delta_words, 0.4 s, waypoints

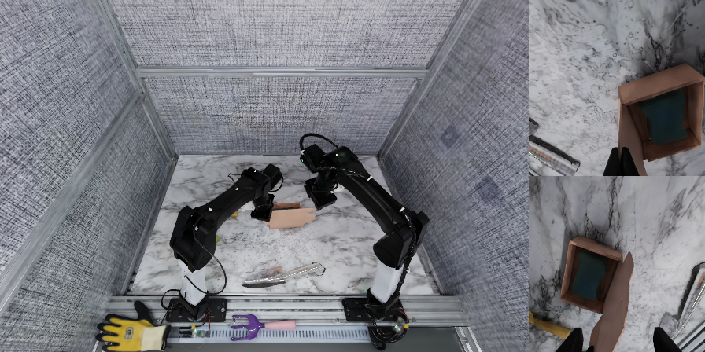R 182 669 429, -3 99 11, 39 11 -92, 53. L 5 757 420, 15 99 4, 24 -8 97, 2. Camera 881, 0 77 64, 100 0 0

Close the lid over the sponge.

R left 1 down 4 near 5 tipaway 1 cw 1 tipright 1 close 1 L right 0 close 2
